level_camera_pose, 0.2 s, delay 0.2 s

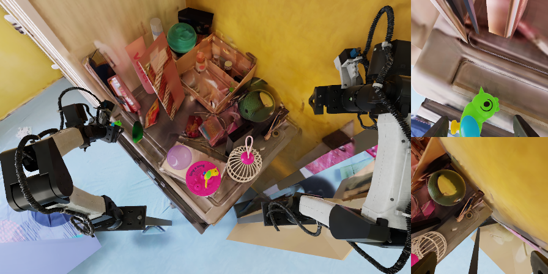R 336 535 318, -4 87 49, 100 1 7, 94. L -362 835 369, 22 82 52, 92 -1 -38, 63. Camera 849, 0 93 36, 100 0 0
R584634329496587549600501507094 L409709342522582552592499462063

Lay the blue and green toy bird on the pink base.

L409708343528582550588499452064
